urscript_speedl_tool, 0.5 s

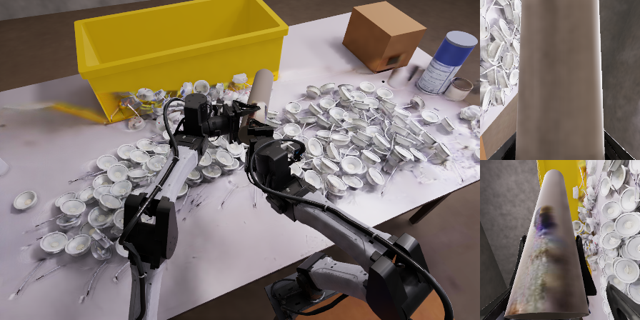R 33 586 532, -21 20 96, -5 98 -22, 92. L 43 588 601, 93 10 34, 3 -98 19, 70. Camera 874, 0 79 61, 100 0 0

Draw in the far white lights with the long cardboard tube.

speedl(in_tool([-0.001, 0.000, 0.021, 0.00, 0.00, 0.00]), a=5) # right
rq_move(0) # right
speedl(in_tool([0.000, -0.001, 0.000, 0.00, 0.00, 0.00]), a=5) # left
rq_move(176) # left
